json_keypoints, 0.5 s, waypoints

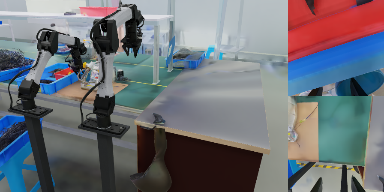R 355 -210 266, 29 12 -95, 0 -99 -13, 39. L 483 246 46, 10 -13 -99, 96 -25 13, 39. Camera -773 -751 556, 85 35 -40, 38 -92 0
{"right": {"points": [319.9, -224.5, 380.3, 354.7, -180.2, 270.3, 354.9, -238.9, 262.7]}, "left": {"points": [471.9, 261.9, 164.3, 511.7, 238.8, 49.7, 455.3, 253.4, 42.2]}}

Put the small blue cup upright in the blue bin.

{"right": {"points": [319.8, -224.5, 380.5, 354.8, -179.8, 270.6, 354.9, -239.0, 262.8]}, "left": {"points": [472.4, 262.0, 159.4, 508.7, 239.3, 44.1, 456.6, 252.7, 37.8]}}
